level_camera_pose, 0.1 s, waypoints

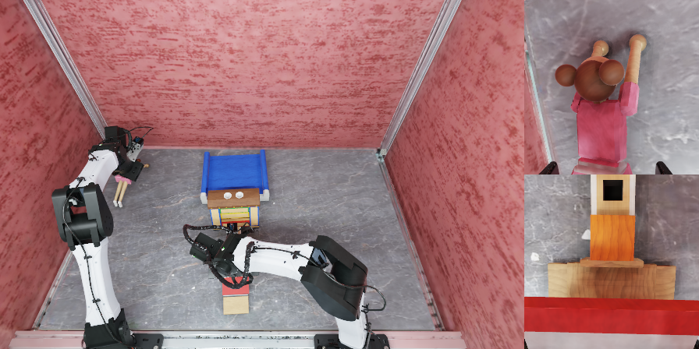R -79 840 337, -1 94 34, 100 -1 7, 95. L -492 815 686, -23 87 44, 91 35 -22, 61. Camera 893, 0 77 64, 100 0 0
R480710334499594534600499507095 L377704422477587544591535478061

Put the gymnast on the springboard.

R480709336498593538600500505096 L376707425478586546591535478062
